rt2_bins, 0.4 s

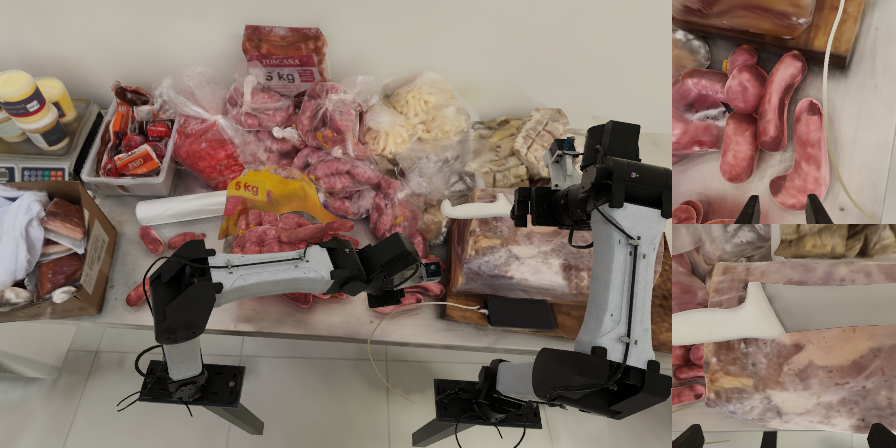R 275 -355 306, 43 0 -90, -1 -100 0, 94. L 203 -111 132, 32 -44 -84, -95 -17 -28, 28. Camera -159 -8 914, 54 4 -84, 6 -100 0

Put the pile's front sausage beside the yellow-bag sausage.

0 128 128 128 128 128 128 1 125 136 102 128 162 130 120
